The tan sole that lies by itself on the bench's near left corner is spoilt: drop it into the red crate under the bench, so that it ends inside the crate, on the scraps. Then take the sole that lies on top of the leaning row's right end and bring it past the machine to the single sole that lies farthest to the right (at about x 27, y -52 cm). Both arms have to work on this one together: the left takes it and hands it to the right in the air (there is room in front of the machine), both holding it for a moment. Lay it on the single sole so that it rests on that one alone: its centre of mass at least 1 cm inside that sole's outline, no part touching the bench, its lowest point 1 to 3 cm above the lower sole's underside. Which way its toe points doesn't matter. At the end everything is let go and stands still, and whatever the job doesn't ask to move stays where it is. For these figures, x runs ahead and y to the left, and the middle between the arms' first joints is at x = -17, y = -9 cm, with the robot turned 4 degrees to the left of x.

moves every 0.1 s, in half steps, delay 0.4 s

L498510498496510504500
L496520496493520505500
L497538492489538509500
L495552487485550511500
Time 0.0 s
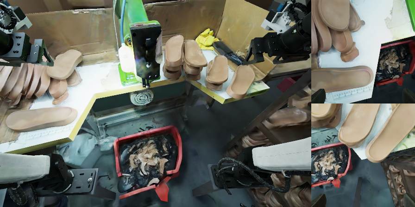C552 R586567344497590544600500506094 L410565338498589546600501502094

L497558488483562510500
L499558488485568511500
L501560488485572511500
L501560486487574509500
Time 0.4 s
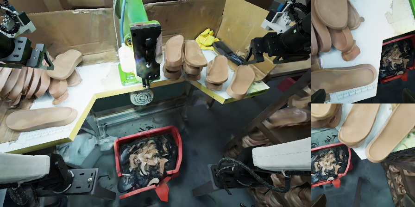C552 R586567344497590544600500506094 L410568336499591542600505493094

L501558488487576507500
L499558488489576505500
L499560486490576503500
L500560482490576501500
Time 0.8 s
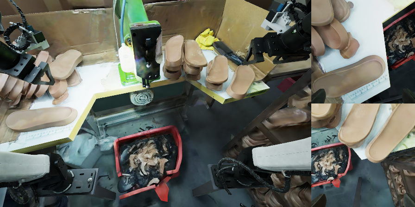C552 R586567344497590544600500506094 L408578334504595532593509464094

L500560480490576501500
L500560478490576499500
L498562478490576497500
L496564478488576497500
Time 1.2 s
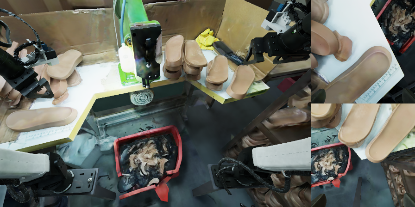C552 R586567344497590544600500506094 L406587331508597523575509435094

L496560482490572495500
L496556484490566495500
L496544484492554495500
L498536484492542495500
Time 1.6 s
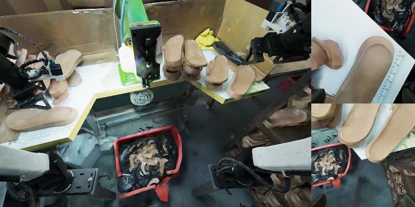C552 R586567344497590544600500506094 L404597329512598514549506413094

L500522484492528497500
L504514482492518497500
L506508482492510495500
L508508481490506495500
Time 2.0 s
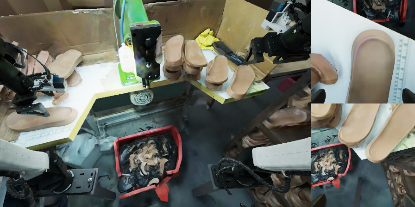C552 R586567344497590544600500506094 L403605328515599507521503402094

L508506481490504495500
L508506481490502495500
L508506479490502495500
L508506479491502493500
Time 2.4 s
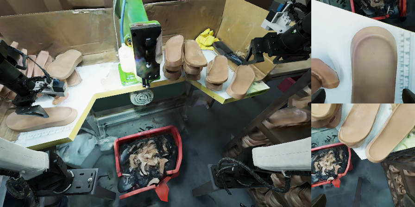C552 R586567344497590544600500506094 L402606328515599506513504401094

L508506479491502493500
L508506479491502493500
L510506479491502493500
L510506479491502493500
L510506479491502493500
L508528475491500493500
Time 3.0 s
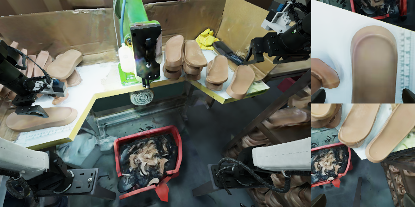C552 R586567344497590544600500506094 L402606328514599506512504401094

L509550471491500493500
L509564471491502493500
L506562480494502495500
L503556490
L503556492
L503538492
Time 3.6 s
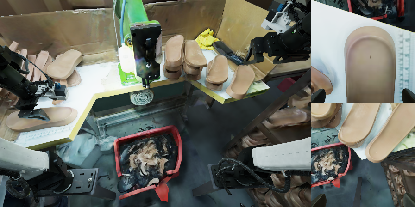C552 R586567344497590544600500506094 L402611326516599504512502401094

L503522492494502495500
L503508490494502495461
L503506488494502495461
L505506488494500495474
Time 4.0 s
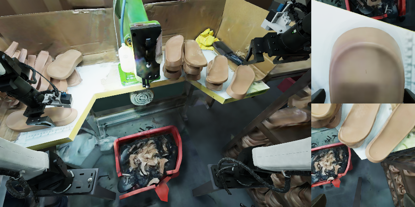C552 R586567344497590544600500506094 L402620325516599504512502401094

L505506488494502495474
L505506488494502495474
L507484487494502495490
L512462483494502495490
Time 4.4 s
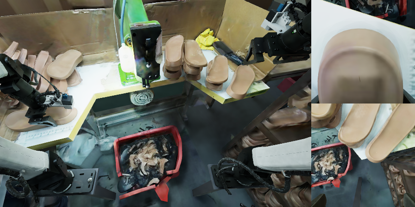C552 R586567344497590544600500506094 L402621325515599504512502401083

L524432476494502495490
L539406470494500495490
L552402461494500495490
L563412452490500495490
L551442451487498493490
L534466457485496493490
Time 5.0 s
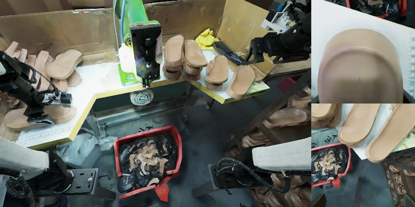C552 R586567344497590544600500506094 L402618326515599505512503401083

L521478466487494493490
L517480471491496493490
L514480475492496495490
L514480477492498495490
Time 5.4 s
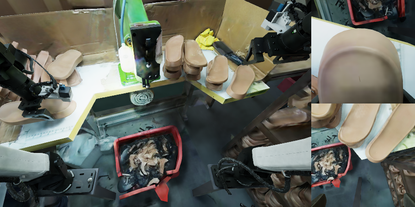C552 R586567344497590544600500506094 L408608324514599506510505401083

L514480477492498495490
L514480477492498495490
L514480477492498495490
L514480477492498495490
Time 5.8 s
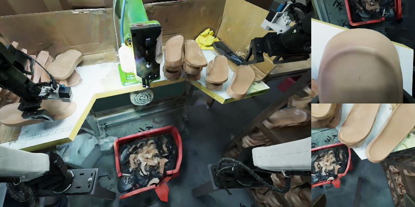C552 R586567344497590544600500506094 L408608323515599505511503401083

L514480477492498495490
L514480477492498495490
L514482479494498495490
L512488481494498495490
L511492487
L509496491
L507496493
L507496495
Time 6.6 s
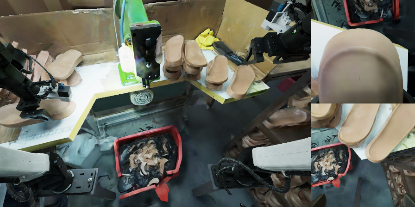C552 R586567344497590544600500506094 L409606322516599503512502401083

L507496495
L507496495
L507498495
L507498495
L507498495
L506498497
L506498497
L506498497
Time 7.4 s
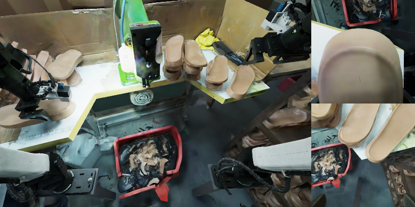C552 R586567344497590544600500506094 L409605321516599502512500401083

L506498497
L506498497
L504498496
L504498498
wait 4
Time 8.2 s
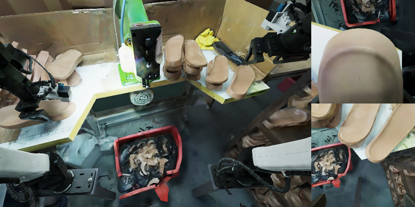C552 R586567344497590544600500506094 L410605320516599501512499401083

L516500505500494500490
L527500509498490500490
L547504512496480502490
L555508513492470501490
L561510514492462503490
L561514514490456503490
L559516514489450505490
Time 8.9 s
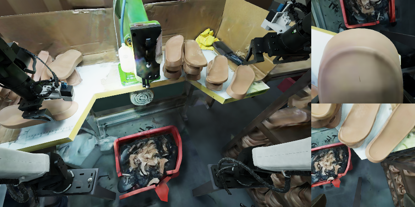C552 R586567344497590544600500506094 L413605321517599501513498401083

L557520513489448505490
L555524515489446505490
L553528517489444507490
L554534519489442507490
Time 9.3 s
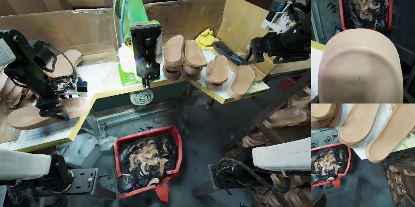C552 R586567344497590544600500506094 L424605322516599498525493404083

L556540519487442507490
L558548524487442507490
L560554524487442507490
L570568529487442507490
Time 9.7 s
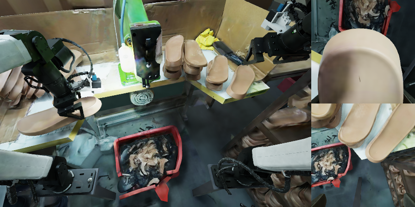C552 R586567344497590544600500506094 L435605322515599496545489411083

L579580532489444505490
L588612542494454501490
L596636551498464498490
L593656561505484494490
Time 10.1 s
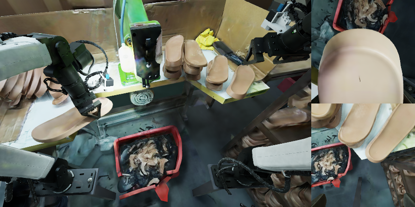C552 R586567344497590544600500506094 L445609324514599493565485425083

L590662569513500489490
L584664572521518486490
L583664574526530484490
L586664570527538487490
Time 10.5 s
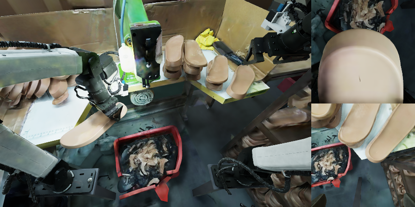C552 R586567344497590544600500506094 L459623327513599489577483438083

L588664569527542487490
L594660567529542487490
L602652574534542485490
L602648570536540485490
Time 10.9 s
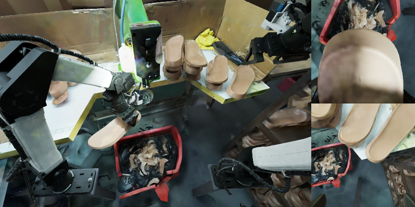C552 R586567344497590544600500506094 L471647334515598491572483433083

L598650563538538485490
L583640552535534487490
L570630545535530489490
L551602537533524491490
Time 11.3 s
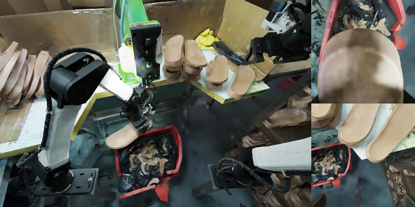C552 R586567344497590544600500506094 L484672340517598494557485419083

L539582536531520493490
L521554530525514494490
L510536527520510496490
L498526520516506500490
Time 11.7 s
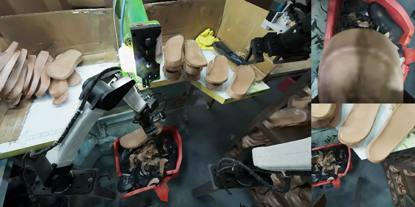C552 R586567344497590544600500506094 L497692344523597501543491410083

L495526516514504501490
L493526513512504501490
L493526513512504501490
L493526513512504501490
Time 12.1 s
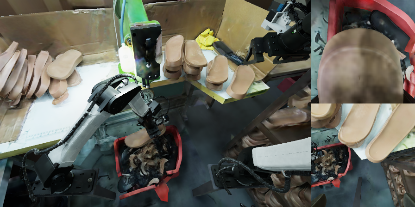C552 R586567344497590544600500506094 L502697346526596506537495407083

L493526511512504501490
L493526511512504501490
L493526511512502501490
L493528511510502501490
L491528511510502501490
L491528511510502501490
L491528509510502503490
L491528509510502503490
L491528509510502503514
L489528509510502503512
L489530507510502503511
L489528505508504503500
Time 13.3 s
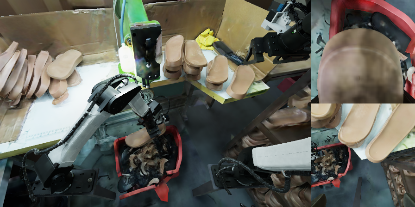C552 R586567344497590544600500506094 L502697346527596507537496407083

L490526503508504503500
L490524503508504501500
L470500499502498500500
L446478493496494500500
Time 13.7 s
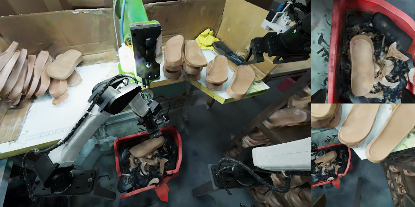C552 R586567344497590544600500506094 L502697347526596508537497407093

L416438478488488499500
L403392481487482493500
L409354489491478489500
L413346486493476489500
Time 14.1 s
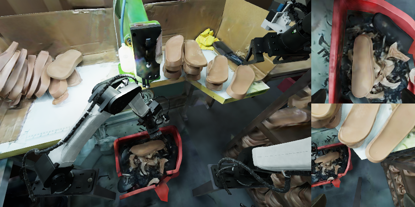C552 R586567344497590544600500506094 L501698346526596507537497407093

L414352474494476495500
L409364461494474501500
L405368461497470506500
L403370465501466510500
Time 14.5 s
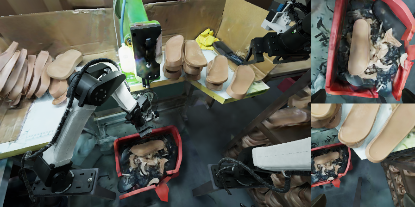C552 R586567344497590544600500506094 L486682343526597504546492412093

L396370476509462515500
L389372484512460517500
L382376493516460520500
L377380503518458520500
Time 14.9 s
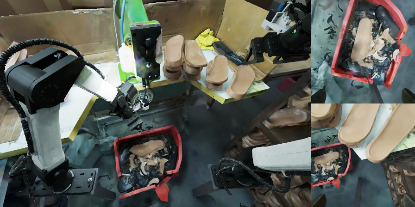C552 R586567344497590544600500506094 L475657341527596510556492418093

L378388521520460520500
L381388545522462518500
L386390578527464517500
L387396594529468515500
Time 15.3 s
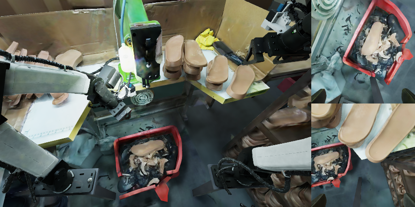C552 R586567344497590544600500506094 L462632341523594524570502429093

L386410606529472517500
L387422616528474521500
L386440626524474522500
L383456630522474524500
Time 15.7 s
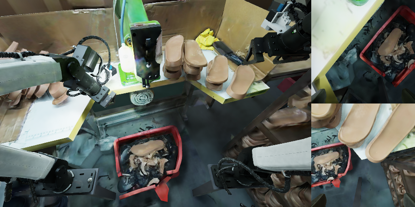C552 R586567344497590544600500506094 L445614350511592539583513445093

L377466635522474522500
L372468639524474522500
L370476644526474521500
L370482648528476519500
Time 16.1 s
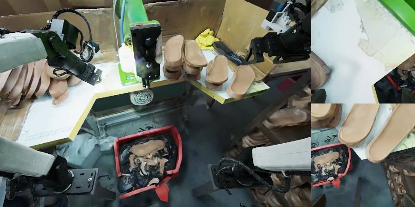C552 R586567344497590544600500506094 L430600367500586551589524461093

L377494637527480517500
L384502624525482516500
L402502597523486514500
L420500579521490514500
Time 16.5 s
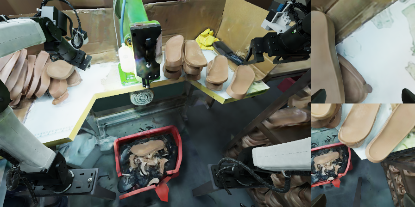C552 R586567344497590544600500506094 L412597386487582556591532475093

L445494555517492512500
L460490542517494512500
L469490533515496509500
L471494529513496509500
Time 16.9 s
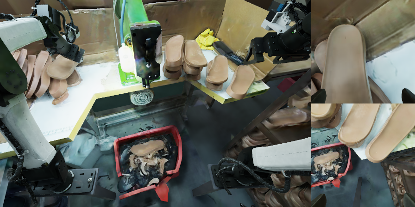C552 R586567344497590544600500506094 L398599401480578559592536484093

L471496527511496509500
L471496525511496509500
L471496525511496509500
L471496525511496509500
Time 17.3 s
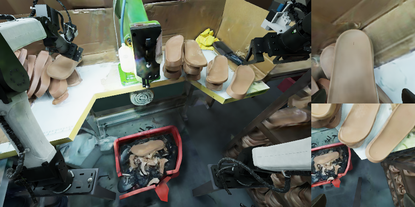C552 R586567344497590544600500506094 L396598404478576561592537486093

L471496525511496509500
L471496525511496509500
L474496524509496509500
L480498520507496507500
L489494515508498505500
L493488511508500503500
L495486512508500503500
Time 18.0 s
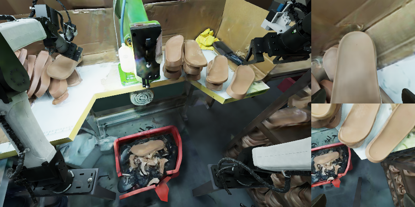C552 R586567344497590544600500506094 L394598405477575562591539487093

L495490508506500501500
L497490508
L497490508
L497490508
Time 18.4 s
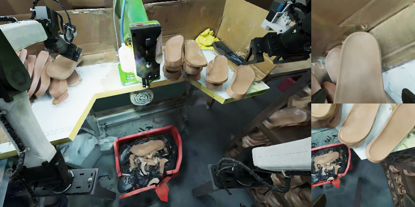C552 R586567344497590544600500506094 L393599406475574562591541488093

L497490508
L497490508
L497490508
L499490508
L499492506
L502494504
L502496504
L502496502
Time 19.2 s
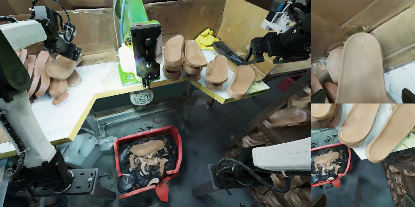C552 R586567344497590544600500506094 L392599407475573563590541489093

L502496502
L502496502
L502496502
L502496502
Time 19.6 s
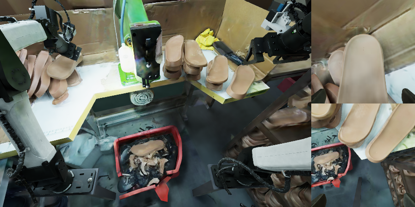C552 R586567344497590544600500506094 L392598407474573564590541489093

L502496502
L502496502
hold
L492518499
L482536496
L482540494
L483556488
L489554491
L493556491496506498500
L495554489494506497500
L497552492494506497500
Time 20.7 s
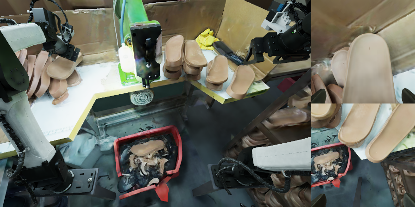C552 R586567344497590544600500506094 L389600408473571565590543492093

L495554487492504497500
L491558485492502499500
L490560483490502499500
L486564481488500499500
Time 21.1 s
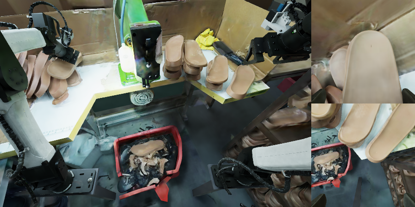C552 R586567344497590544600500506094 L387603408474570566590543491093

L484566476486500499500
L484564474486498499500
L482560474486498501500
L483558472484496500500
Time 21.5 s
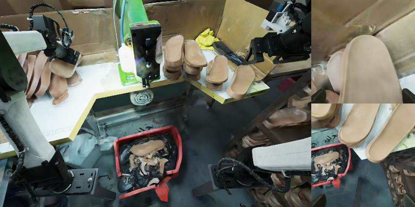C552 R586567344497590544600500506094 L387604409476568569590542490093

L483556472484496500500
L483556472484496500500
L483556472484496500500
L483556472484496500500
